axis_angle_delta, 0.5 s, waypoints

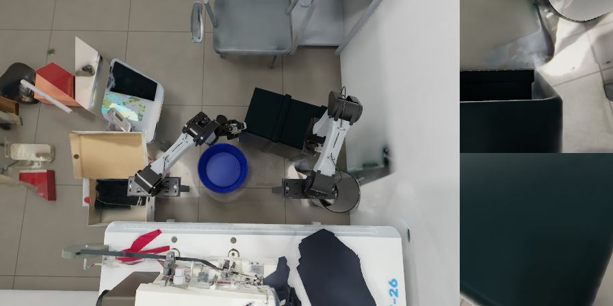R -337 56 386, -24 83 -50, 97 21 -11, 52. L -214 421 434, 10 29 -95, 95 -31 1, 0. Camera 18 -6 1705, -16 0 -99, -2 100 0

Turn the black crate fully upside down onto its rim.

right position: -0.3 4.6 5.0; rotation: 0.64 0.56 -0.53 8.2; gripper: 5.1
left position: 0.0 0.4 -0.8; rotation: -0.87 0.47 0.17 2.8; gripper: 0.0
